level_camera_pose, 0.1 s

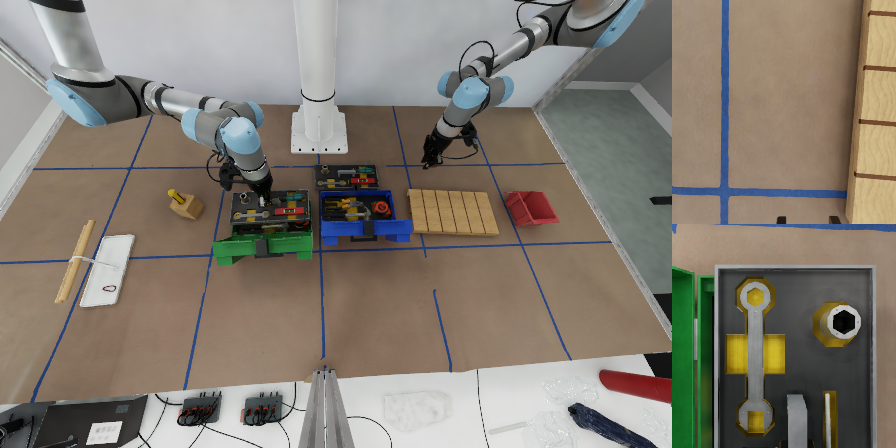R -200 688 398, -1 100 1, -8 -1 100, 13. L 390 683 587, 0 100 0, 6 0 -100, 31. Camera 807, 5 91 42, 100 -5 0
R450672350499600501492499600013 L597671397500600500506500400031

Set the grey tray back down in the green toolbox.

R451677343500600500492500600000
